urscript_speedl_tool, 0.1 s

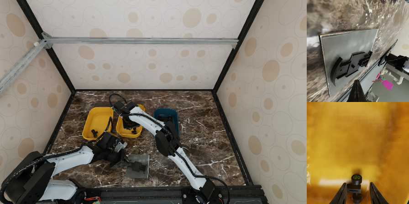R -111 817 500, 6 96 28, 97 -12 20, 36. L -115 822 264, 74 66 -11, 67 -72 16, 0. Camera 866, 1 76 65, 100 -2 0

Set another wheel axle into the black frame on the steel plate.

speedl(in_tool([0.001, -0.004, 0.028, 0.00, 0.00, 0.00]), a=5) # right
rq_move(158) # right
speedl(in_tool([-0.003, -0.003, 0.000, 0.00, 0.00, 0.00]), a=5) # left
rq_move(255) # left
